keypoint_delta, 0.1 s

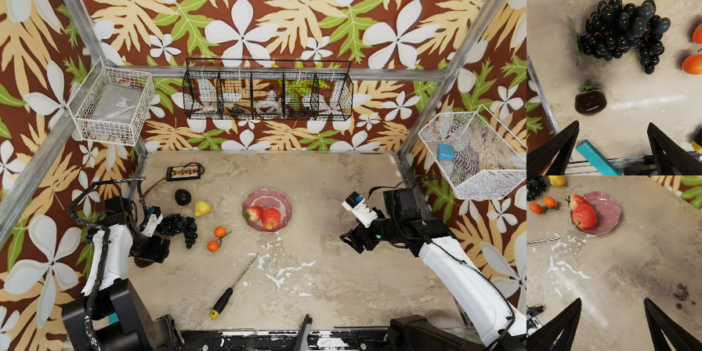R 272 716 376, -41 81 43, 73 1 68, 83. L -326 783 334, 4 98 21, 98 0 -19, 91. Camera 885, 1 78 63, 100 -1 0

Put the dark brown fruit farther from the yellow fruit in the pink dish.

R500500500497500497503500503 L485496491491502519482487517
